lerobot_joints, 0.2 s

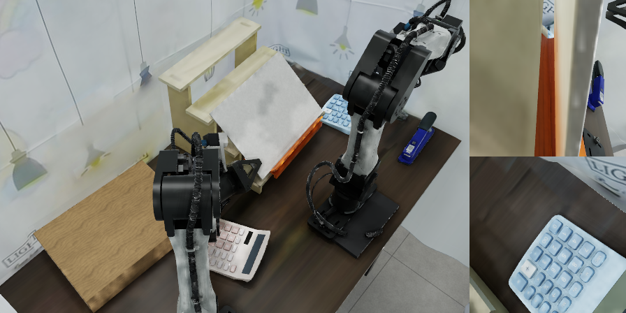R joints -88 79 61 -56 -39 -32, 118 -501 163, 63 -17 -75, -63 -68 -37, 26. L joints -44 112 28 73 49 -43, 190 -129 97, -5 -99 -12, -63 -6 77, 3. Camera -199 353 881, 43 -46 -77, -73 -68 0
{"right_j1.pos": -87.6, "right_j2.pos": 79.4, "right_j3.pos": 60.9, "right_j4.pos": -56.4, "right_j5.pos": -38.8, "right_j6.pos": -32.3, "right_grip.pos": 28, "left_j1.pos": -44.2, "left_j2.pos": 111.9, "left_j3.pos": 28.0, "left_j4.pos": 73.3, "left_j5.pos": 48.6, "left_j6.pos": -43.1, "left_grip.pos": 3}

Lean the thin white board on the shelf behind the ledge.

{"right_j1.pos": -87.6, "right_j2.pos": 79.4, "right_j3.pos": 60.9, "right_j4.pos": -56.4, "right_j5.pos": -38.8, "right_j6.pos": -32.3, "right_grip.pos": 29, "left_j1.pos": -44.0, "left_j2.pos": 112.3, "left_j3.pos": 27.7, "left_j4.pos": 73.3, "left_j5.pos": 48.8, "left_j6.pos": -43.6, "left_grip.pos": 0}
